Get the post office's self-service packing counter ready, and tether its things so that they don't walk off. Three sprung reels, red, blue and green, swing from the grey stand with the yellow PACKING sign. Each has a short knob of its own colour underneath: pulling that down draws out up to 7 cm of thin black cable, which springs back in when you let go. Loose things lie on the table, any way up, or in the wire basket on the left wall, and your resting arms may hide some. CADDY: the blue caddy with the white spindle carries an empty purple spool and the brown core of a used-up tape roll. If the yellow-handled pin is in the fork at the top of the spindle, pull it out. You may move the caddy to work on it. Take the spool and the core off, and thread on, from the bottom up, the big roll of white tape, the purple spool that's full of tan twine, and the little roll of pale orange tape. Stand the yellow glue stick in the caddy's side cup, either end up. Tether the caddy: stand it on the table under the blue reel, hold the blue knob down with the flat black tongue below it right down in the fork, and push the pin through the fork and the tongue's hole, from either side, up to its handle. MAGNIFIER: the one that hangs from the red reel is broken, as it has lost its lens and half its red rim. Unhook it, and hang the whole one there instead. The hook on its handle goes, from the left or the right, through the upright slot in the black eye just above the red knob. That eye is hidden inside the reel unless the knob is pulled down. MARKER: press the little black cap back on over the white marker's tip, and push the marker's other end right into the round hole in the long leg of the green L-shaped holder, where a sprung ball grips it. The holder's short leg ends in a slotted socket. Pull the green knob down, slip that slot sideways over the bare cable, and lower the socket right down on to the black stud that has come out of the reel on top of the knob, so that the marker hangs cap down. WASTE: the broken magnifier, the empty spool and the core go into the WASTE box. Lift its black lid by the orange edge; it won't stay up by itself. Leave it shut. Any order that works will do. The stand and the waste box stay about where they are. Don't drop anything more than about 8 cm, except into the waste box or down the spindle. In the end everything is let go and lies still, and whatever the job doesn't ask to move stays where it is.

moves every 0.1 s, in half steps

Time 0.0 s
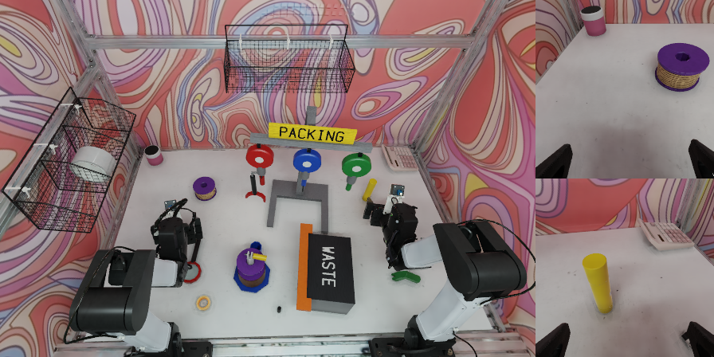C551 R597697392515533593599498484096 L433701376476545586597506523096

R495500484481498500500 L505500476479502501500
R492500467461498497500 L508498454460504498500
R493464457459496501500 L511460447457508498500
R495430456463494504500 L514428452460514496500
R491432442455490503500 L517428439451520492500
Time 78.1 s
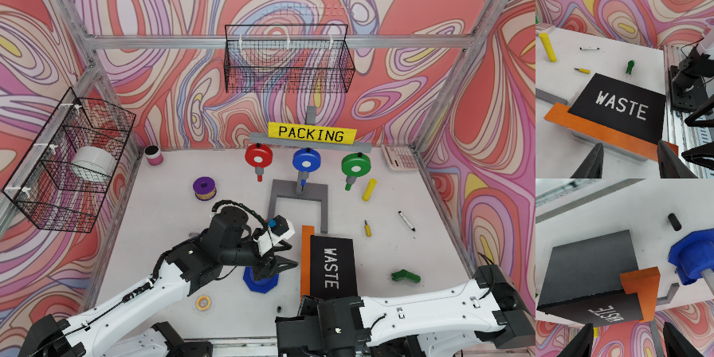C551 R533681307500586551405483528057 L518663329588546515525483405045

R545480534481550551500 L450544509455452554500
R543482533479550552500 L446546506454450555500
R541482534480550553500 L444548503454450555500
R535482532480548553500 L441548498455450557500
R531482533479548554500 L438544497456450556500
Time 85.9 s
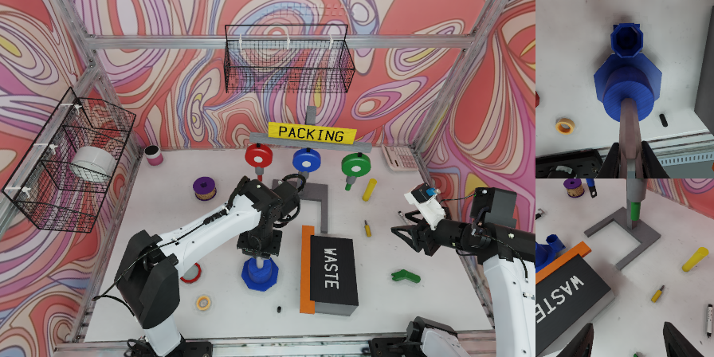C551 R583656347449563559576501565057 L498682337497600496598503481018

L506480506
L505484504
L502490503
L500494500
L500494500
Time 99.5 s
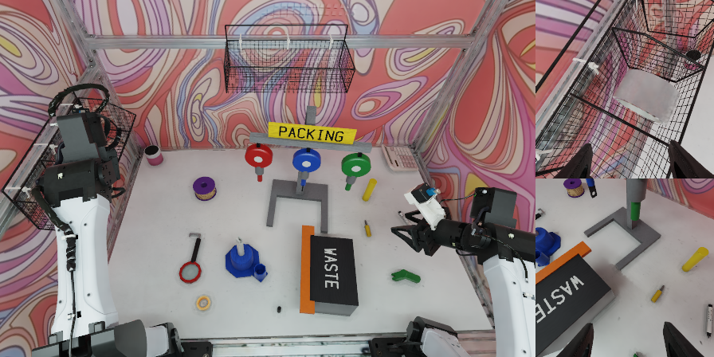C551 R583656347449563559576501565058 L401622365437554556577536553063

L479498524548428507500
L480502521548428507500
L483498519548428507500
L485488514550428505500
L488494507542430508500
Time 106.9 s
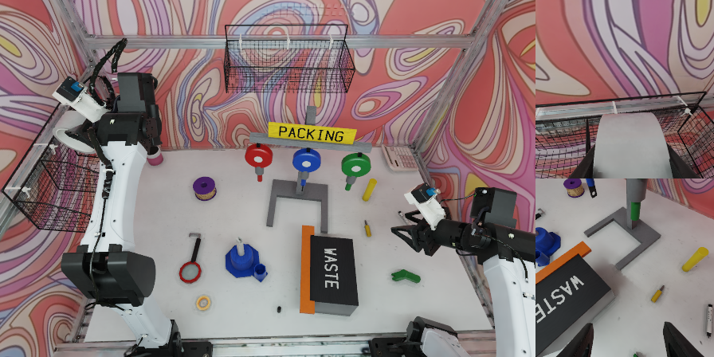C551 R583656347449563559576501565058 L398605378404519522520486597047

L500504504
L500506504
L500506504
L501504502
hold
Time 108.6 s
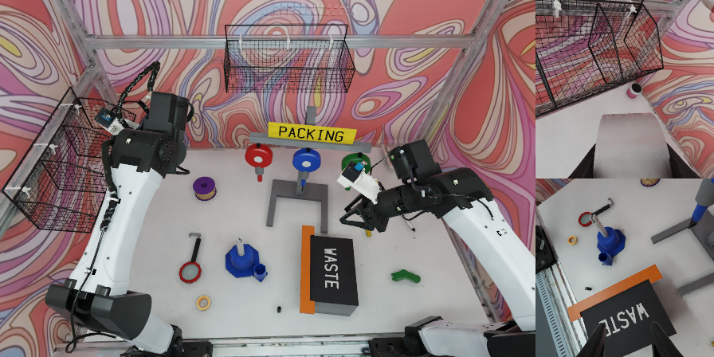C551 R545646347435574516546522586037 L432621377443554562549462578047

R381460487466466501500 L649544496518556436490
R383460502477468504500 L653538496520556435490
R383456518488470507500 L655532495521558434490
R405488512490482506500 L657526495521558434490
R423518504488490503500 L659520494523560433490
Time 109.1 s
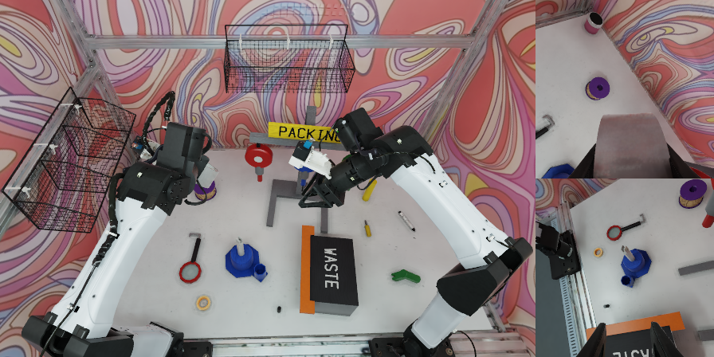C551 R522640351432573498529529591037 L457633372487563576554440559047

R456526493488498503500 L661512493525560432490
R472512500494500506500 L660506492525562432490
R484504505496502505500 L659498490527562431490
R488500503 L657490486528562430490
R490500499 L649492481528560433490
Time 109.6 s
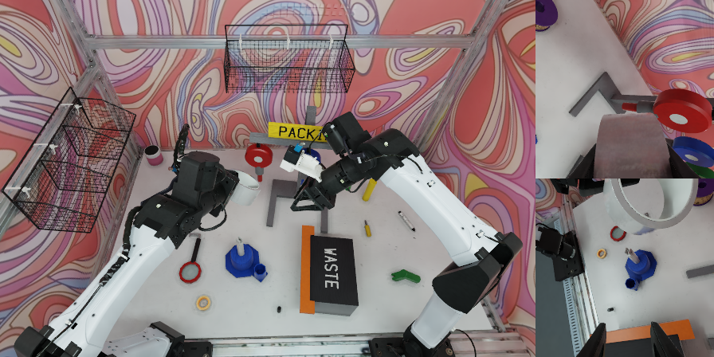C551 R518642351432573496529532590037 L483644368532557576546421540047

R490502499 L642492477527560435490
R490502499 L626498481522554443490
R490502499 L611504483519548449490
R492504498 L588498488517538458490
R495506499 L570500489515530466490
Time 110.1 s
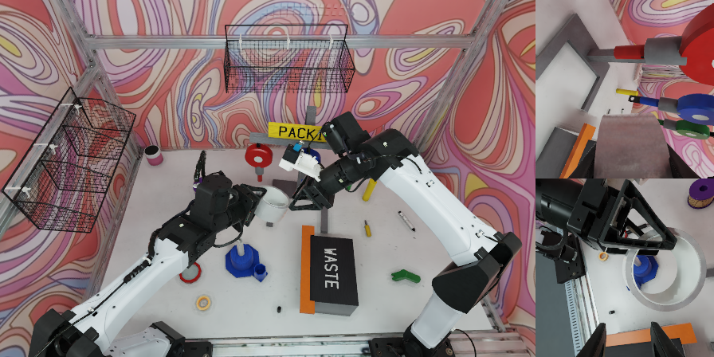C551 R517641351431572496528533590037 L500656365560546565534411531047

R497504499 L548492490513522474490
L533486490511518479490
L525478492510514482490
L521476492510514485490
L519476493511512487490
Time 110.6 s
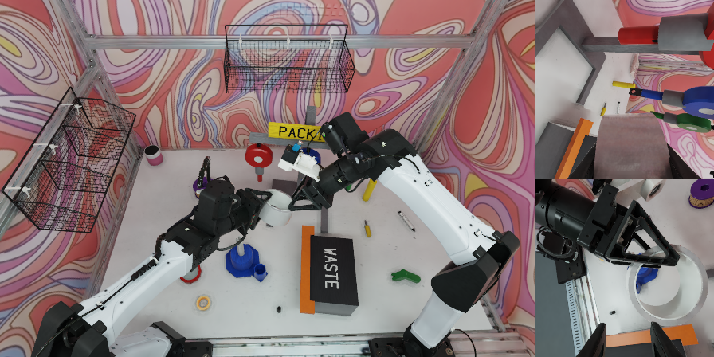C551 R517642351431572495528533590037 L503658364565543563531410530047

L519478493509512488490
L518478494510512489490
L518480494510512489490
L516480495510510489490
L511482498509506492490
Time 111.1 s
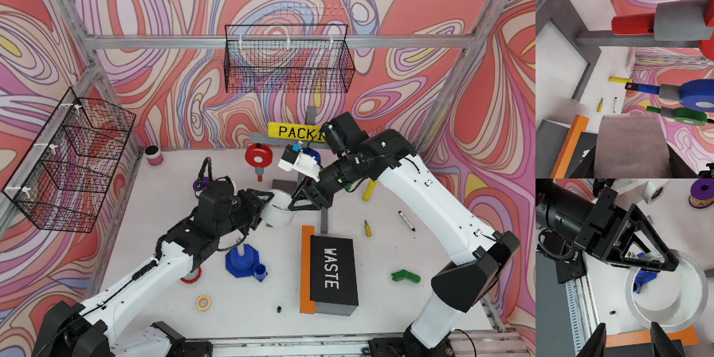C551 R517642351431572495528533590037 L504658363569539561529408527047

L507482500506504494490
L503486501505502497490
L500490500
L498494501
L498496501
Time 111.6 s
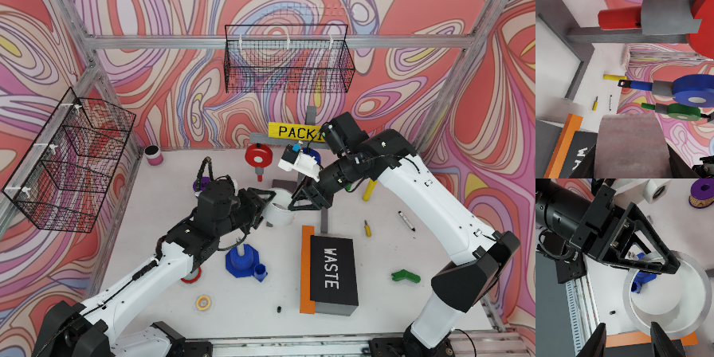C551 R517642351431572495528533590037 L505656363570537561527407524047

L498496501
L498498501
L498498501
L498496501
L498498501
L498496501
hold
L498496501
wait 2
R486500508504504507500
R472500519507508512500
R465508516507510512500
R463504512510510513500
R465508507511508510500
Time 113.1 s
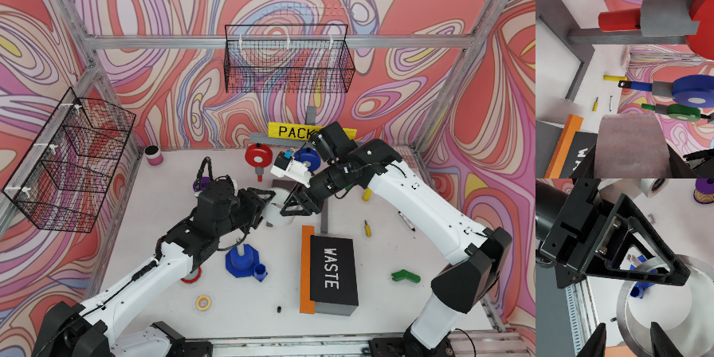C551 R512649351430571494530537588037 L505656363570537561528407524047

R465510504510506508500
R473500505511504507500
R481494504510504506500
R491488505509504504500 L501494502
R499486505509504504500 L501494502
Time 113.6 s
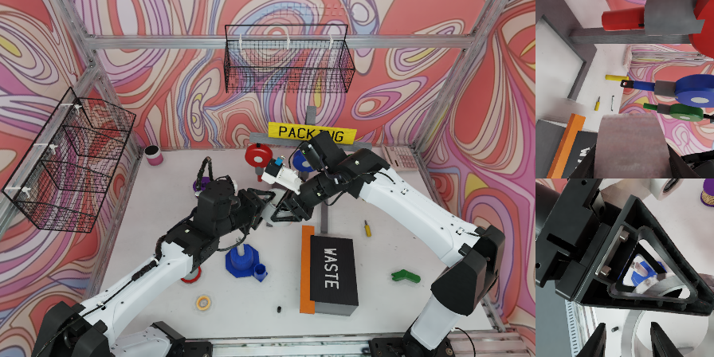C551 R507652350429570494529537588037 L505657363570538561529407525047

R501486506508504502500 L501494502
R503486505508504502500 L501494502
R504486507508504502463 L501494502
R503486505508504502463 L501494502
R502484499505502504482 L499496505
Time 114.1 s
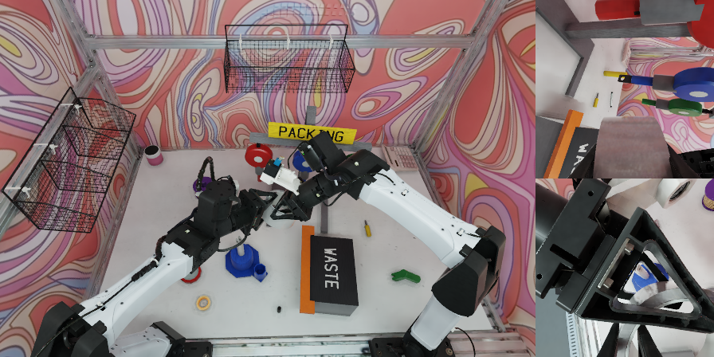C551 R506652349428569494527536589016 L506656362572537559528407524047

R508492509504506500485 L495498508
R508492509504506500485 L495500508
R506494506504506500485 L494502506
R506494506 L494502506
R504496507 L494504506
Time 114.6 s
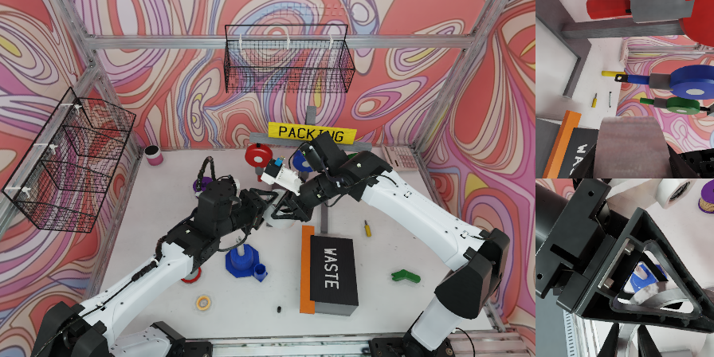C551 R507651349428569496528534590016 L507655362572536559529407521047

R503496505 L491506505497494499490
R501498506 L491506505496494500490
R503498505 L493506504496494500490
R501498506 L493506504496494500490
R503498505 L493506504496494500490
R503498505 L493506504497494499490
R502496503 L493506504497494499490
R502498503 L493506504497496499490
R502498503 L493506504497496499490
R502498503 L495506503497496499526
R502498503 L495506503497496499526
L495506503498496501523
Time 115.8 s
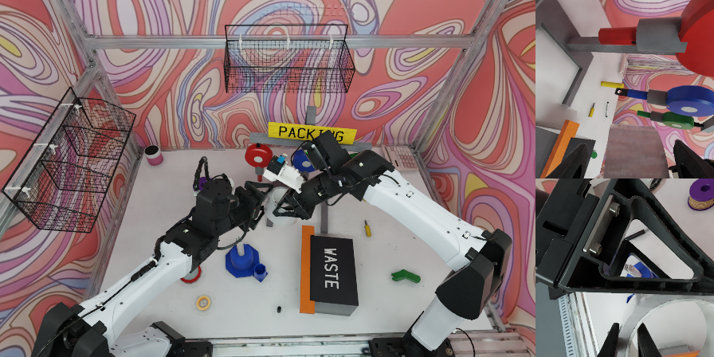C551 R508651352429571501534533588016 L503655366566535566524407527071

R492498491499490503490 L516508484500514504500
R485500483500486504490 L525508476503522505500
R486500485499486503490 L525508476503522505500
R489500486499488503490 L496508454498520508500
R490500487499490503490 L463506434493516511500
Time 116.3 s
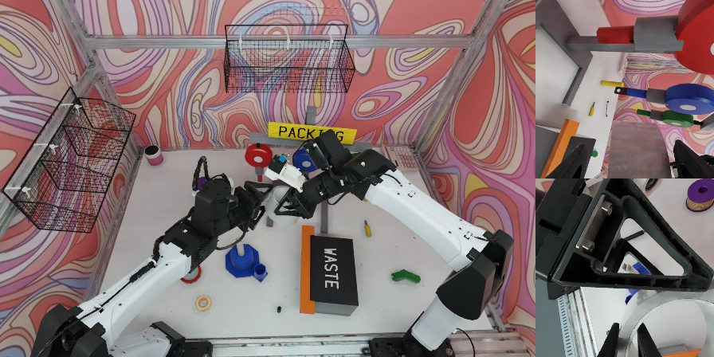C551 R508650352429570500533533589016 L503653363569535564525406525071

R490502492499492503490 L445494435495510508500
R491502493 L445490446498504504500
R494504497 L471514466493504504500
R497504499 L491534477488506507500
R498504501 L499544487486508508500
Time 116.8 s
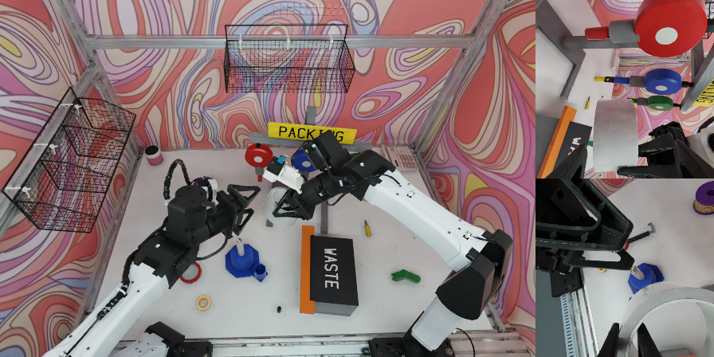C551 R507650350428569498529533590016 L495646356570531565524405520071

R499504503 L498542489488506507500
L499538491490504506500
L500536493490504506500
L500534493491504505500
L500532493491504505500
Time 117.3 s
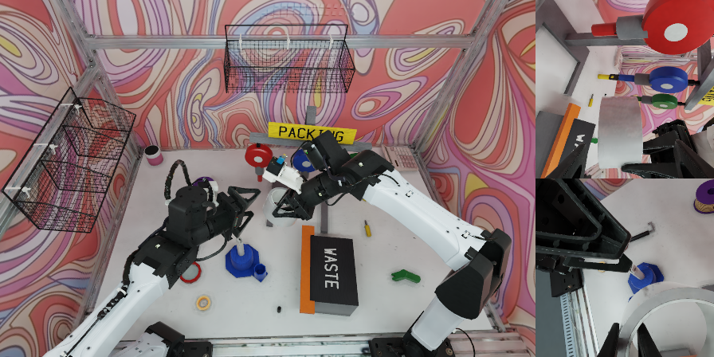C551 R507651351428569498529534589016 L495648355570533563525406522071

L500530496491502505500
L499518498495502503500
L500510500
L500506500
hold
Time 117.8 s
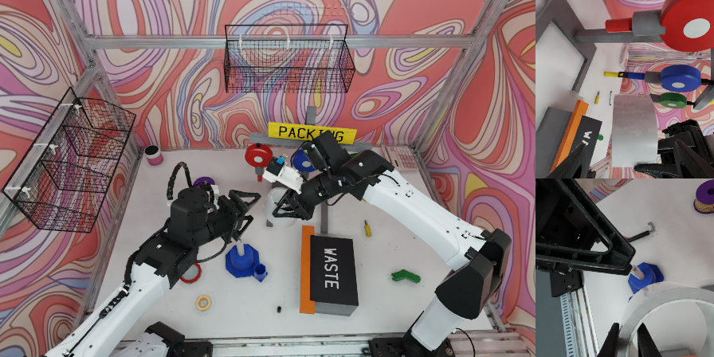C551 R507651351428569498529534589016 L495651355570536561527407524072

hold
hold
hold
L486510515510504522524
L472522531520510542524
R501508502514490489490 L445536556526504559513
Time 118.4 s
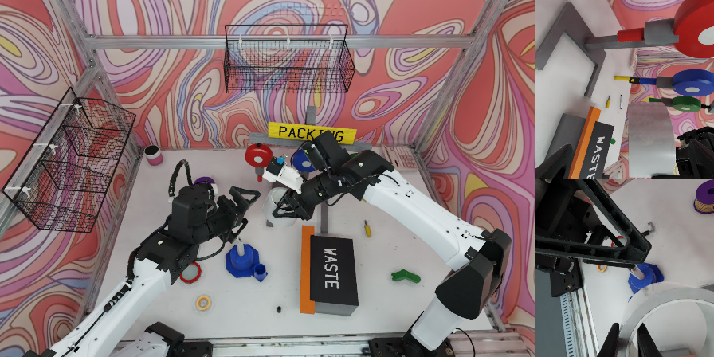C551 R507651351428569498529533590016 L492655358566543561538410522095

R502516499531476477490 L428532570530502566500
R489530497540468469490 L416530578532500570500
R483544494542462466490 L410534583531500572500
R477552493540464465490 L408532589534500573500
R473554497539466468490 L406524597538500573500
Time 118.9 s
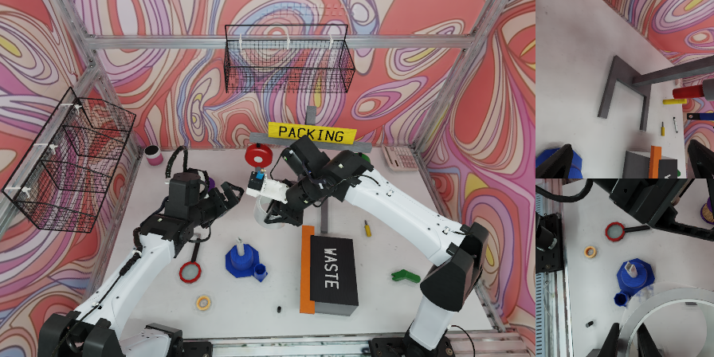C551 R501656349439579498512511599016 L476668372545559567572431512095

R476548498535470472490 L405526598538498575500
R479542501531474474490 L404526601538498575500
R488536500523482480490 L404532594536498576500
R494534501517488481490 L402538590531498577500
R501526502511494484490 L405540584529498573500
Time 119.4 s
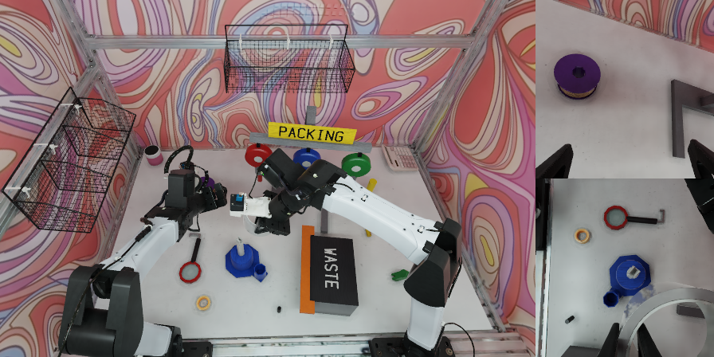C551 R496663347447585500498498600016 L460680386521564574593464505095

R504520502509496488490 L409546577525496569500
R506512503507498491490 L422542565520496558500
R509506504505500492490 L432534559518496550500
R509506504503500494490 L452526556514496536500
R509504504503500494490 L465524558510496524500
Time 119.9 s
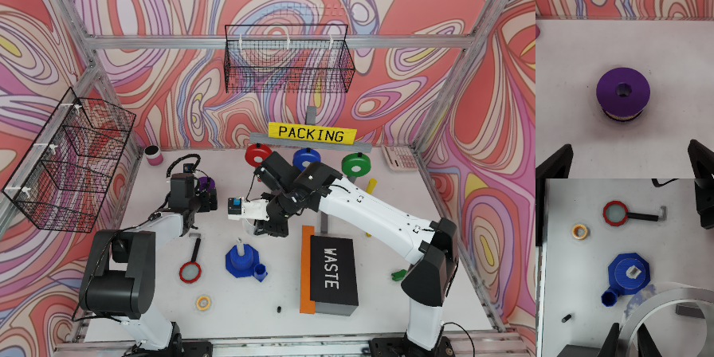C551 R495665346450587501497497600016 L447695396500565576600497503095

R509504504503500494490 L480516544505498513500
R509504504504500495490 L492500537508500505500
R506504503 L495478531511500503500
R505504501 L498470529513498502500
R504504500 L496472525513498502500
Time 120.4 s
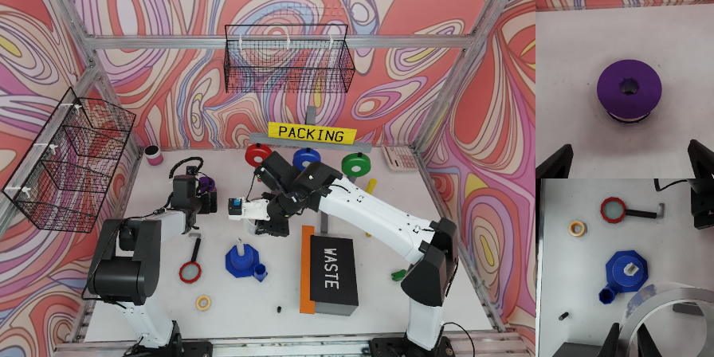C551 R496665347451587503496495600016 L446700398498566575600501501095

R503502498 L496474525512496500500
L495476524510496501500
L496478521509496499500
L497480518507498500500
L496484514507498500500
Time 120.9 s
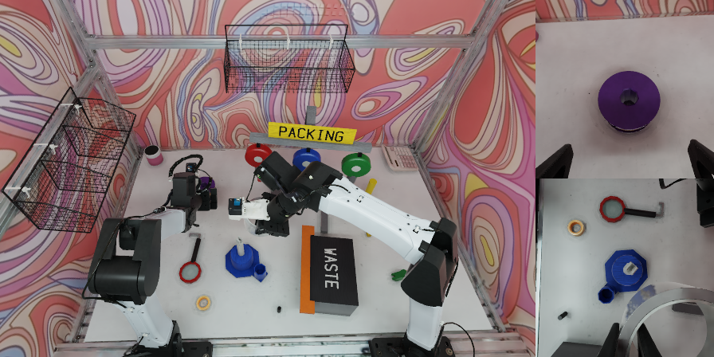C551 R496665347452587503496495600016 L446698400499564577600501501095

L497492506
L497498502
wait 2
R500496500
R500496500
R500496500
R500496500
R500496500
R500496500
R498494501
R498494501
R498494501
R498494501
R498494501
R498496501
R498494501
R460494496502508508490
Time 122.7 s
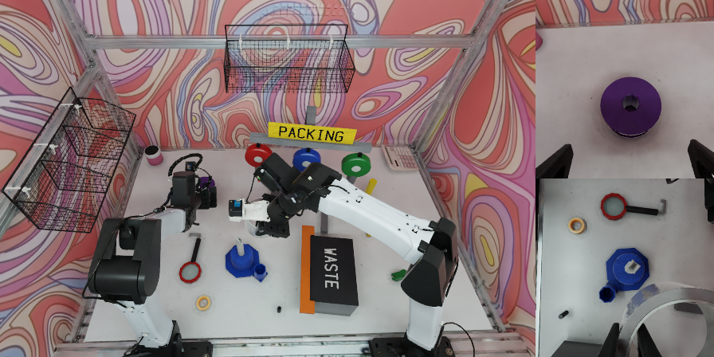C551 R496666347452588502497495600016 L446697401498562578600501502095

R420494491504514514490
R389500477506510518490
R374510472506504518490
R410546486503504510490
R451572499501506502490
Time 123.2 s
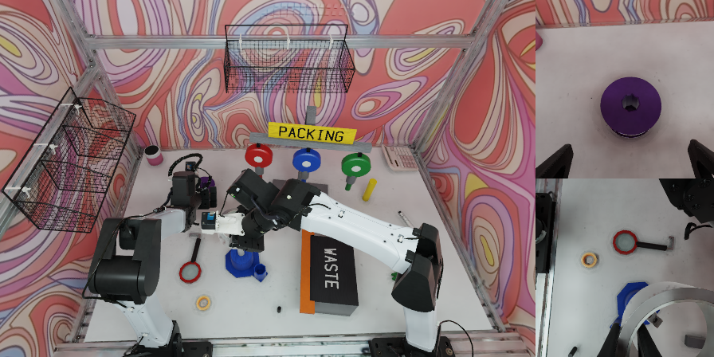C551 R480666338445583504495493600016 L446697401498562578600501502095

R481578516500508500490
R491576524502510499490
R489566525504508502490
R486562524506506506490
R488576523504506502490
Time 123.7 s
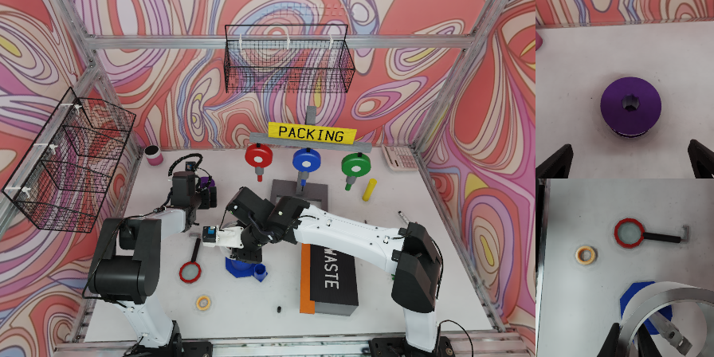C551 R480679337447584503496494600016 L446697401498562578600501502095

R490590522
R496592516501504497490
R505600513499504494490
R504580514500502493490
R502566515500502493490
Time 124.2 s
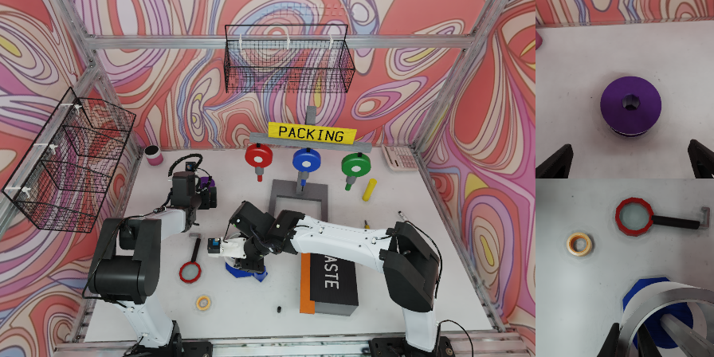C551 R481692336448586502496495600016 L446697401498562578600501502095

R497546518
R499538517
R500536516
R500536516
R502536515
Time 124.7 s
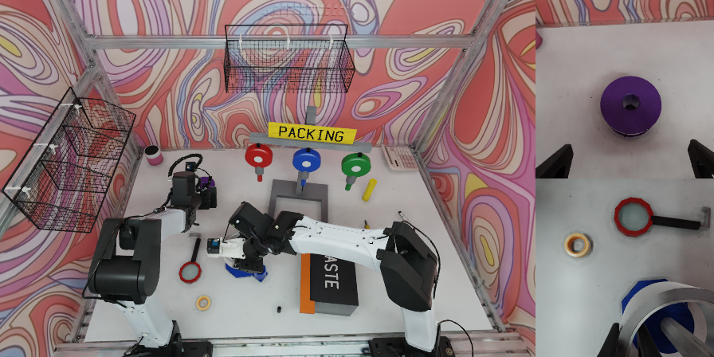C551 R480693337448585502496495600016 L446697401498562578600501502095

R502538515
R504532514
R504520511
R504508507
hold
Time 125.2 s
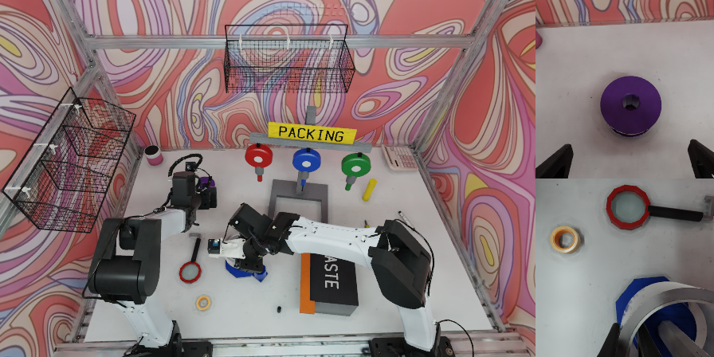C551 R481697339450586503497494600016 L446697401498562578600501502095

hold
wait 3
R503502498
R507504500502500499490
R505502501
R501496502
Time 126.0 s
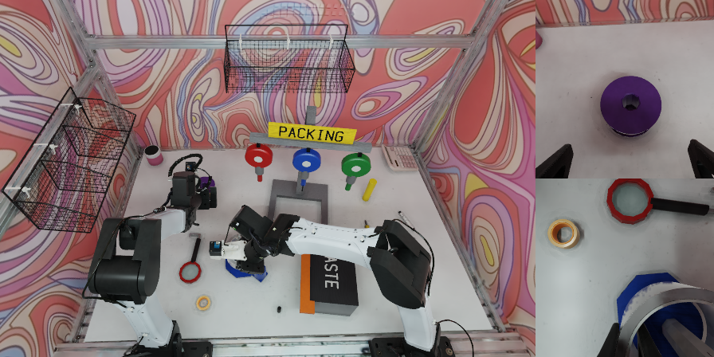C551 R482699338451587503497494600016 L446697401498562578600501502095

R499490503
R499490503
R498490501
R498490501
R498490501
R498492501
R498498501
R498504501
R498506501
R498508501
R498506501
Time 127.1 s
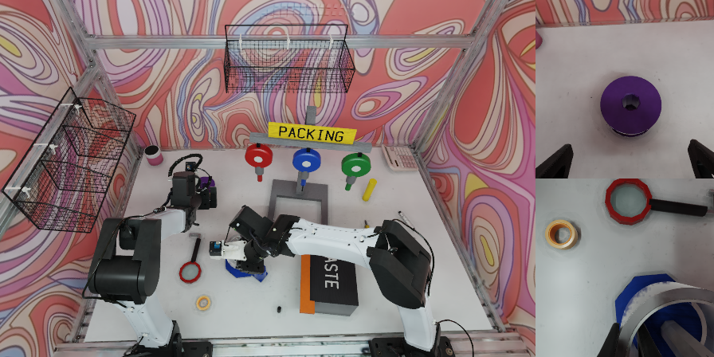C551 R481699339450587504497493600016 L446697401498562578600501502095

R498504501
R500506500
R500506500
R500506500
R502506499
R502506499
R500506500
R500506500
R500504500
R500504500
R500504500
R500504500
R500504500
R500504500
R500504500
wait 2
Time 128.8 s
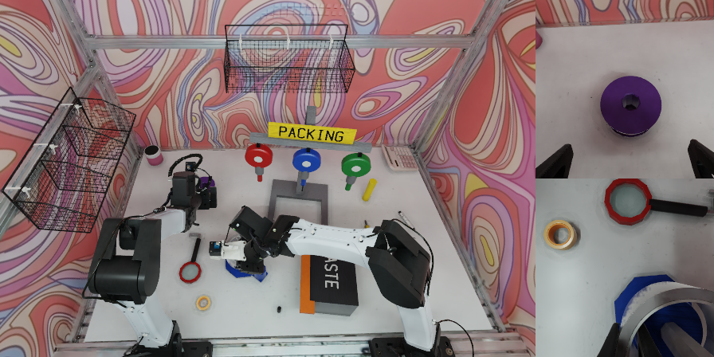C551 R481700339450587504497493600016 L446697401498562578600501502095

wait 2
R500506500 L509504515503500501500
R500510500 L517508529505502501500
R500510500500500500514 L521518539505502501500
R502510499 L519514547507502500500
R524476486494498497500 L506502554510500501500
R549444473488496491491 L491498556512496500500
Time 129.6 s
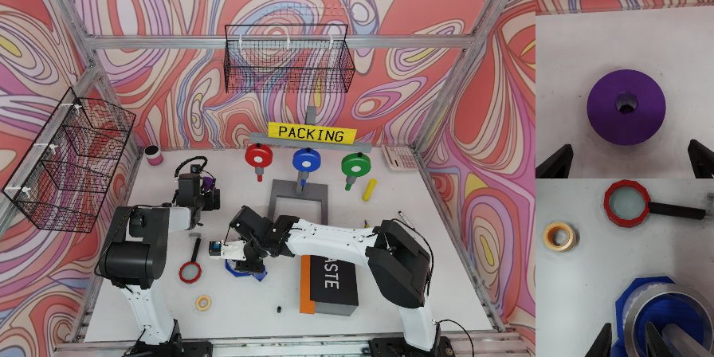C551 R482700339450587504497493600026 L447705405498564577600502501095

R544398488493504500490 L490498557512496500500
R528348504501512513494 L494504557509498499500
R562362503507528519534 L494504552509498499500
R613404491505544513534 L496502549507500500500
R664456480500552504518 L498496540507500500500
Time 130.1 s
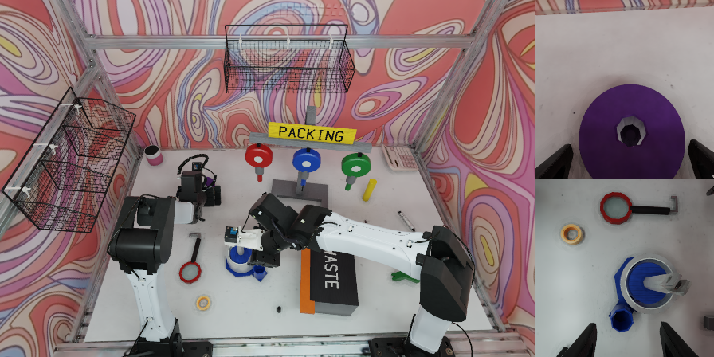C551 R495683338447584512509492599052 L446710412497564577600502502095

R672476484498556504500 L500490535507500500500
R665480496499556505500 L500486528507500500500
R662482502500556507500 L502484522507500500500
R658484511501554509500 L501484521507500500500
R655490515501554509500 L501484518507500500500
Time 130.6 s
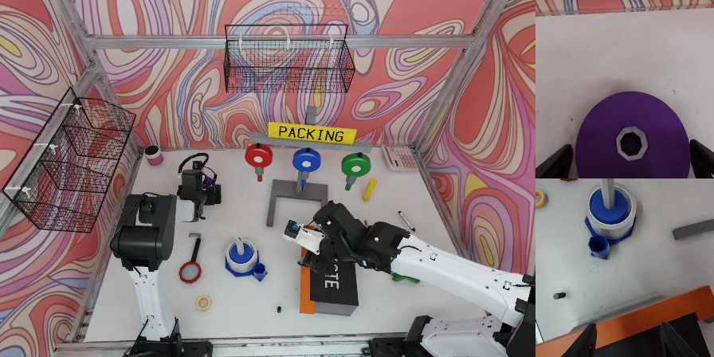C551 R529679338451582531543492590053 L446711414497564577600502502095

R644492527500552512500 L501484518507500500460
R633494533499548514500 L501484518506500499460
R625492559505550516500 L500466504498500501460
R619488576510550517500 L500448488491500501460
R613496593510554517500 L499418491496500500460
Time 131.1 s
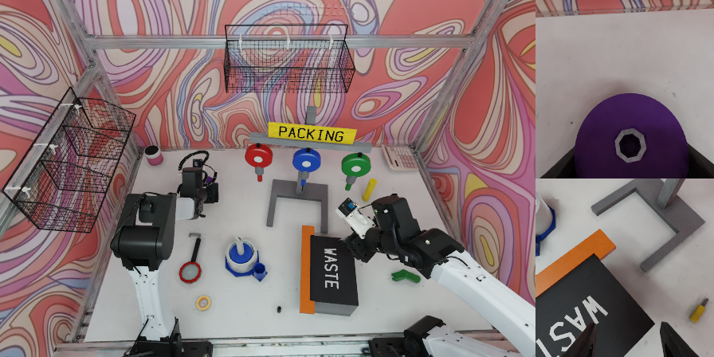C551 R559678352462576552576493565053 L446709414497566575600502502077

R611504606509558520500 L500386500506500499490
R609498622513562518500 L501390513513500499490
R610488635516566516500 L500414516513500499490
R597490638518564515500 L500450504506500499490
R592488643518564515500 L500472496
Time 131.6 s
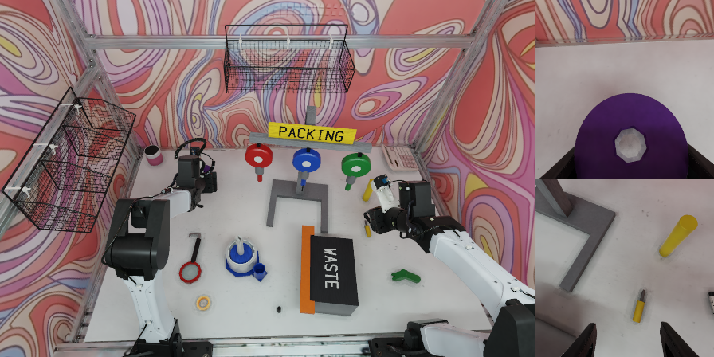C551 R582684374484574565596497527053 L446697416497562578600501502077

R574488645519556512500 L500474496
R558492642518548510500 L499470498
R538508615514534508500 L500468500
R524522588509524507500 L498468501
R514526555504514502500 L499470503
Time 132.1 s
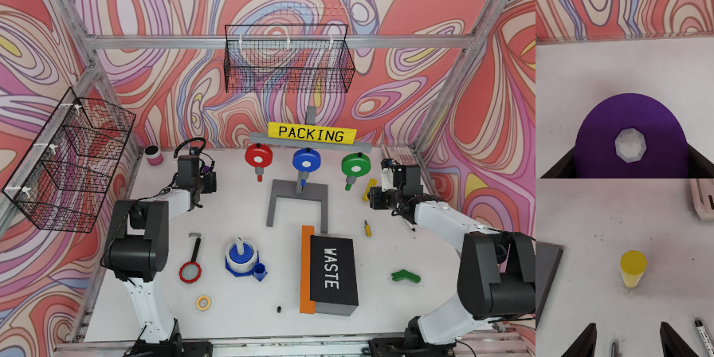C551 R591693395497574567600501504053 L446696416497563578600501502077

R508520537504506500500 L499480503
R504498526506504499500 L501494502
R503484521509504499500
R503478517509502499500 L500506500
R503478517507502500500 L500506500
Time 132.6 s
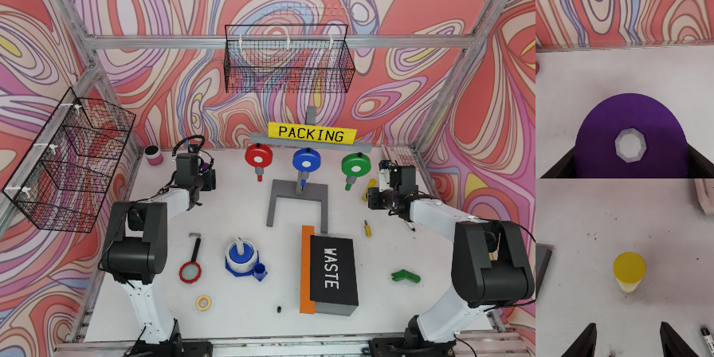C551 R591697397498575566600500503053 L446693416497561579600501503077

R502480515507502500500 L500504500
R502480515507502500500 L500504500
R502484511 L500504500
R501490506 L500504500
R500494504 L500504500
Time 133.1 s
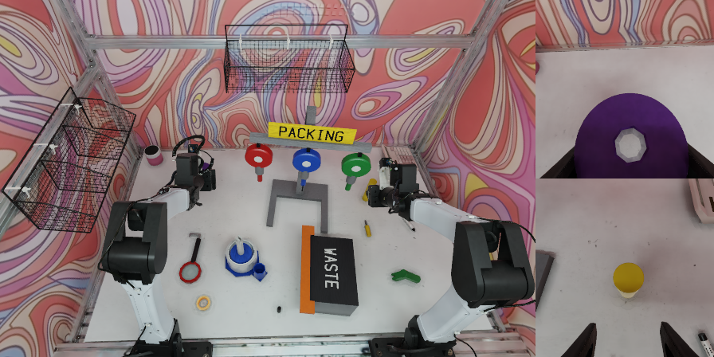C551 R591695398498573568600500503053 L446693416497561579600501503077

R501496502 L500504500
R501496502 L500504500
L500504500
L500504500
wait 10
R499500522507500500500 L523512452489524502490
R499502545514500501500 L544520402479548501490
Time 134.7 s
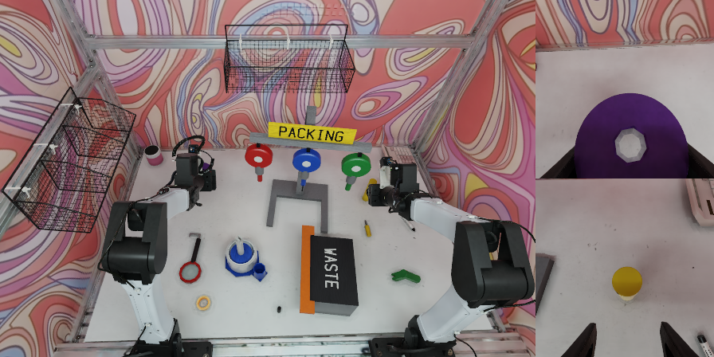C551 R591694400498572570600500502053 L447695414501563578600501499077

R498516552512500500500 L551502358477562500490
R499532549507500500500 L552468337481566500490
R500536539 L553438341489566497490
R500534535500500500500 L554436340491568496490
R499526526 L555448337491568496490
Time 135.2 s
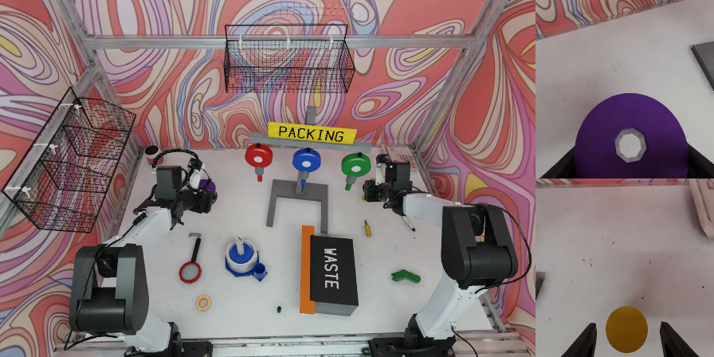C551 R591699408498570572600500502053 L454683388526567569594499465077

R498520520 L554462331486566496490
R498516508 L548452349492560498490
R499514505 L544436370498556497490
R499510503 L537444394501548497490
R498512501 L533450413501540497490
